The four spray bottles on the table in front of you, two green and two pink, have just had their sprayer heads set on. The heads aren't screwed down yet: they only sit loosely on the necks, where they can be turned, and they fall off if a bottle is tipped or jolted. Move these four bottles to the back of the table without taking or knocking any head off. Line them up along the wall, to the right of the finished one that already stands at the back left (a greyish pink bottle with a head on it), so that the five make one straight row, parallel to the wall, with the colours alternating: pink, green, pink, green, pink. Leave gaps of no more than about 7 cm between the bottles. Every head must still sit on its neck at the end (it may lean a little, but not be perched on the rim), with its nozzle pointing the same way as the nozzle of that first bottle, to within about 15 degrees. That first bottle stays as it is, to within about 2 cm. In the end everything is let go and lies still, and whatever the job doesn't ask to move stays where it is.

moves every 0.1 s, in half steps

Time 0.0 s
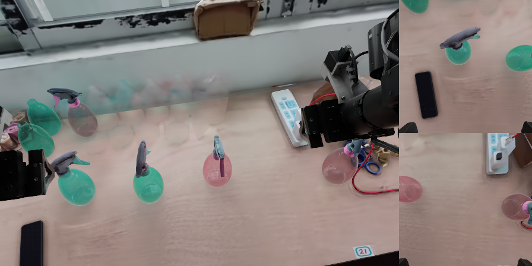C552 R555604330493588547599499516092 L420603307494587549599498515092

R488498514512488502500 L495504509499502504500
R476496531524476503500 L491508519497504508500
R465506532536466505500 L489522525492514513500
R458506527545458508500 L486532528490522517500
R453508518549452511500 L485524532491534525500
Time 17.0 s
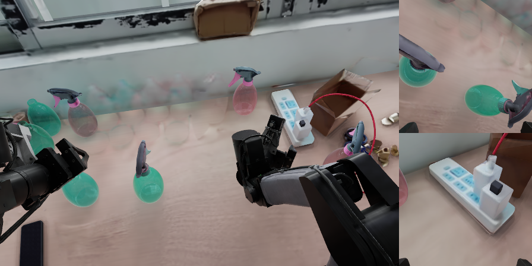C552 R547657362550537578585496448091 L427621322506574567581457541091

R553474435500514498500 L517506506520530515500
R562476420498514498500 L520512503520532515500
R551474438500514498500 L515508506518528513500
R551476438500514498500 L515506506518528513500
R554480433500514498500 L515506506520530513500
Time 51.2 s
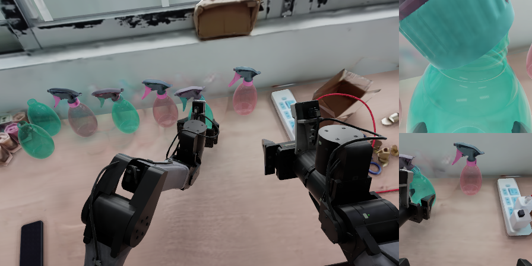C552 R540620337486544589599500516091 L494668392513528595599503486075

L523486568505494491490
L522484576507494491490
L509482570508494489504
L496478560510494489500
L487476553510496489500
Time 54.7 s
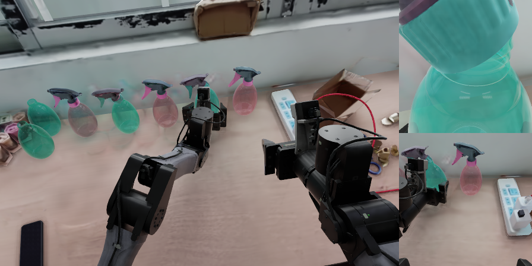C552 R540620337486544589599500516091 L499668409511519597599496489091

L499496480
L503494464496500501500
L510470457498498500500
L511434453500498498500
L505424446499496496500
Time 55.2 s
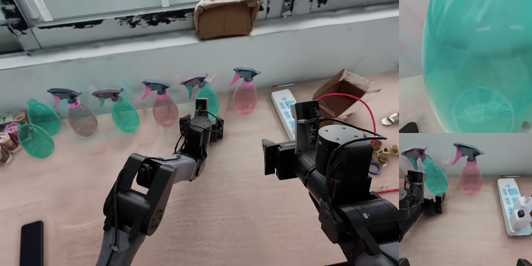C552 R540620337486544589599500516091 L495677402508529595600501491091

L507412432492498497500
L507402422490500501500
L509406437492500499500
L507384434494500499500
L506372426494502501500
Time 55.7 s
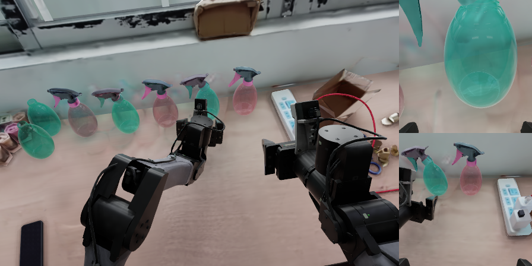C552 R540620337486544589599500516091 L494667389507538592600503491091

L505350432500504498500
L512320455511506491500
L511360475513504492500
L511418481507504495500
L512464484
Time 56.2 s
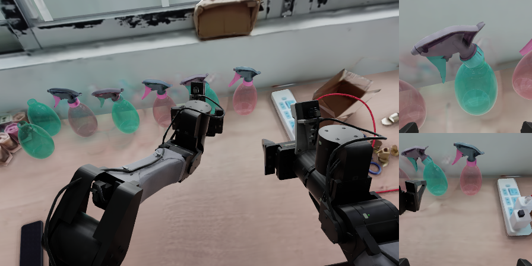C552 R540620337486544589599500516091 L493646384508535593600502491091

L512478484
L514472486503504496500
L514468488505504497500
L514468490505504495500
L509470491505502495500
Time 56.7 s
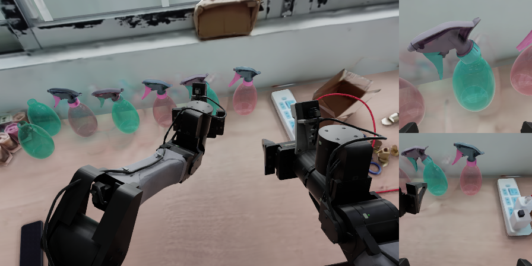C552 R540620337486544589599500516091 L495645383509536593599502490091

L505476495
L503488496
hold
L502506498
hold
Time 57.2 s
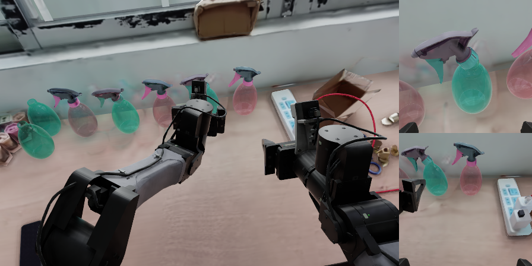C552 R540620337486544589599500516091 L495643382509534593599501490091

hold
hold
hold
L492482511512502500460
L483464522525500497460
L479478523529504498460
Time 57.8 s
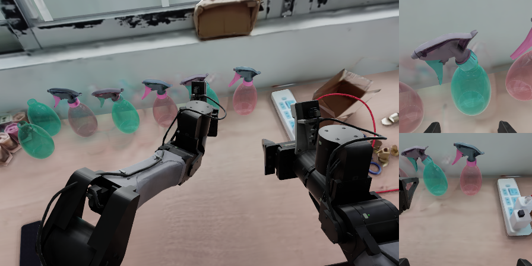C552 R540620337486544589599500516091 L495643382510532594599500490052

L481496522531510498460
L465514521530508500460
L452526524530504500478
L444542529528502504500
L442556528524500505500
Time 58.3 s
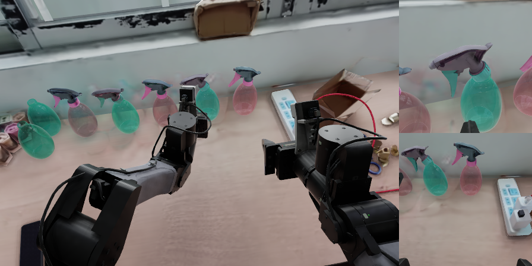C552 R540620337486544589599500516091 L489642384512516598599499488000

L446546541522500505500
L455530550522500505500
L464528560513500506500
L468526568507500505500
L472514575507502505500
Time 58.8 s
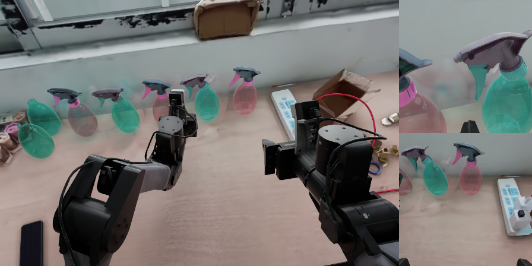C552 R540620337486544589599500516091 L481649393510509599599500490000

L471516577503502506500
L478526558499502508500
L481534552495500507500
L483540548493500507500
L484542544493500507500
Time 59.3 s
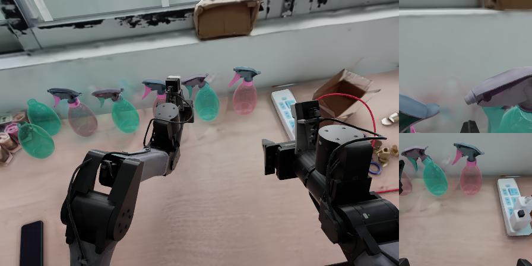C552 R540620337486544589599500516091 L479645402510504599599499490000

L480540540493500509500
L479538537495498507500
L488536531495498507500
L495536524495498507500
L500536516493498509500
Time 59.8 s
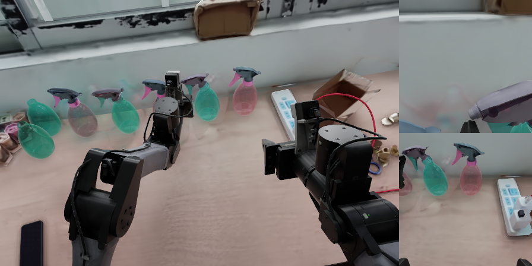C552 R540620337486544589599500516091 L479644406510503599599499490000

L500536514493498509500
L499534510493498507500
L495530507493498505500
L495528507493498505500
L495528507493498505500
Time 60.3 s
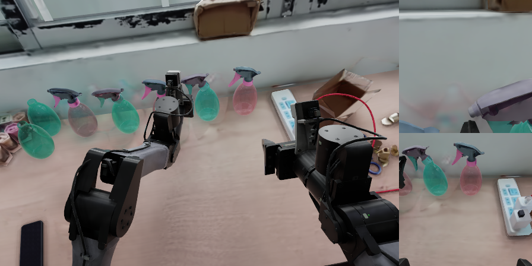C552 R540620337486544589599500516091 L479645406510504599600499490000

L495526507495498503500
L495524507495498503500
L495522507495498503500
L495522507495498503500
L495522507
L495518507
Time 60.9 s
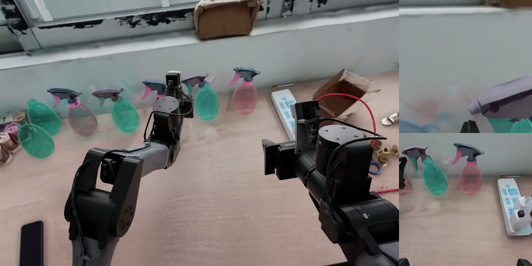C552 R540620337486544589599500516091 L479646406510506599600499490000

L495516505
L495516503
L496510501
L496502501
hold
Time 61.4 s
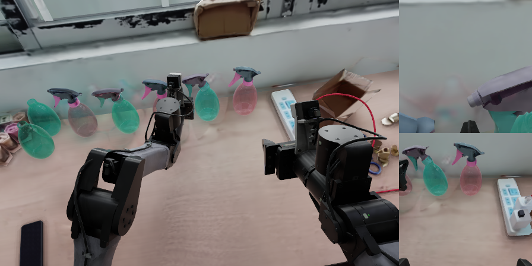C552 R540620337486544589599500516091 L479648407510508599600500490000

L498496502
hold
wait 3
L500496502
L501492506
L503488508
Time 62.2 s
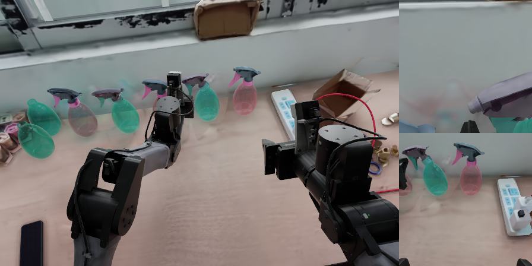C552 R540620337486544589599500516091 L479647407509506599600500491000

L503488508
L503490506
L503494506
L503494506
L503492505
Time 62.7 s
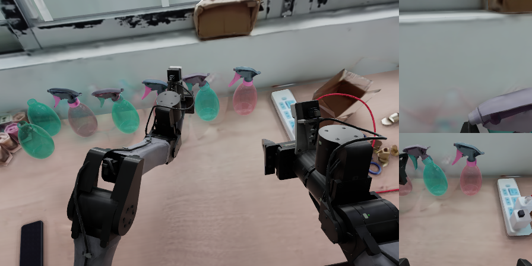C552 R540620337486544589599500516091 L479644409509506599600500491000

L504494503
L506494501
L506490501
L508488501
L510484501
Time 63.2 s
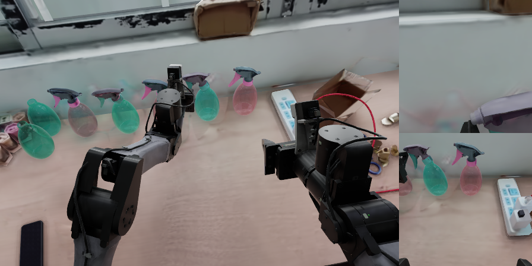C552 R540620337486544589599500516091 L479643410509507599600500491000

L514482500
L518480498
L520480499
L523480497
L520480499
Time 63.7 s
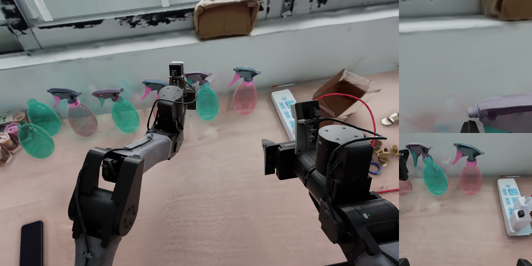C552 R540620337486544589599500516091 L481641410508507599600500492000

L518482498
L518482498
L519484497
L517486496
L515488496
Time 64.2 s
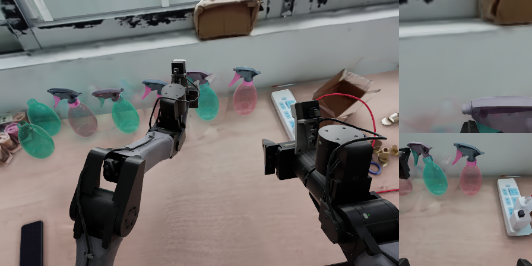C552 R540620337486544589599500516091 L482640410508507599600500492000

L512488498
L510488497
L510488497
L511490495
L508490497
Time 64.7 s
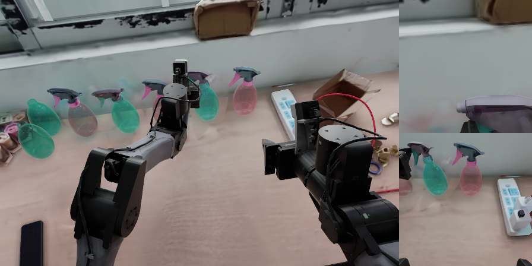C552 R540620337486544589599500516091 L483640410509508599600501491000

L502488498
L498488500
L498488500
L498488500
L498488500
L498488500
L498488500
L498488500
L498488500
L498490500
L498490500
L498490500
L498490500
L498490500
L498490500
L498490500
L498492500
L500494500
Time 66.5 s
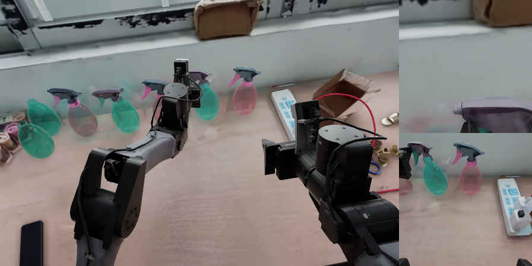C552 R540620337486544589599500516091 L484639410509507599600501491000

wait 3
L498504500
L498506498
L499508496
L499510494
L499512494
L499514492
L497516490
L497518490
L495520489
L498520488
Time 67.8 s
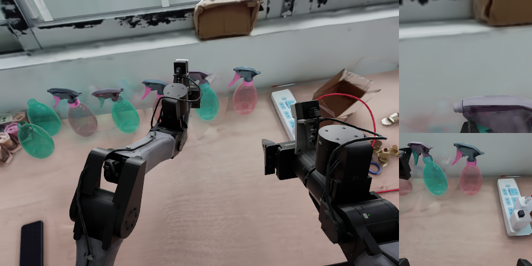C552 R540620337486544589599500516091 L484640409509508599600501491000

L496520487
L496518487
L496514487
L496512487
L496512485
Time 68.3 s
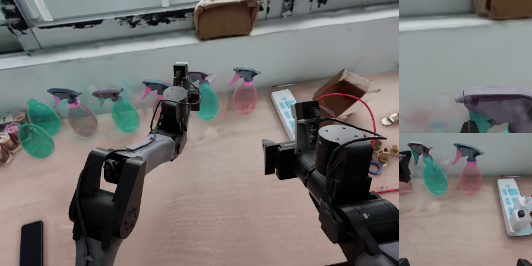C552 R540620337486544589599500516091 L483641408509508599600501491000

L496512485
L494514483
L494514483
L493514479
L493512475
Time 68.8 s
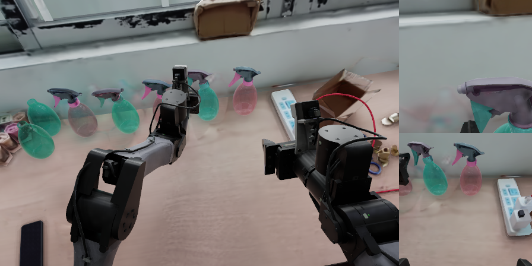C552 R540620337486544589599500516091 L483642406509509599600501491000

L487512464
L482512453500500500500
L487514434496500501540
L495512421492500501540
L515512417488498500540
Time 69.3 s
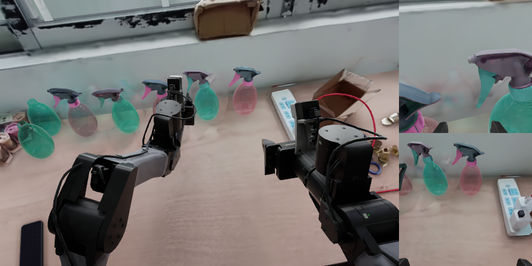C552 R540620337486544589599500516091 L479644397508513599600502491039

L539514421486496498540
L545524438486496498540
L544546456480496501525
L534562472473492502509
L529568480471492504500
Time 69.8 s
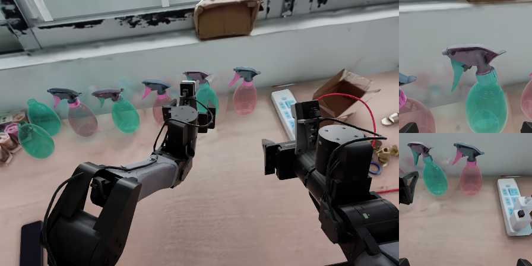C552 R540620337486544589599500516091 L489642386508519598600501492091

L528554486475492503500
L527542494482494502500
L523542497484494502500
L518546498484496502500
L518554498484496502500
